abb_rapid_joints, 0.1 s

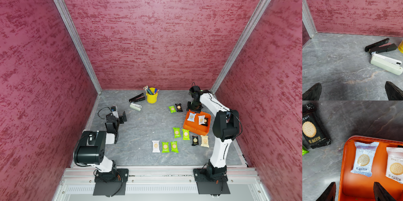R joints 8 116 97 -62 4 23, 423 -259 100, 17 -6 -98, -27 -96 1, 53. L joints 0 89 21 52 -2 -4, 397 315 115, 96 5 -28, 7 -100 5, 92. Camera -131 74 893, 64 -1 -77, -1 -100 1
T_ROB_R: MoveAbsJ [7.8,115.8,96.8,-61.7,4.1,23.4], vmax, fine, tool0;
T_ROB_R: g_MoveTo 53.5;
T_ROB_L: MoveAbsJ [0.3,89.1,21.1,52.0,-2.4,-3.9], vmax, fine, tool0;
T_ROB_L: g_MoveTo 91.8;

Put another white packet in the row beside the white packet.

T_ROB_R: MoveAbsJ [6.5,112.4,91.4,-57.0,6.3,27.4], vmax, fine, tool0;
T_ROB_R: g_MoveTo 54.0;
T_ROB_L: g_MoveTo 92.0;
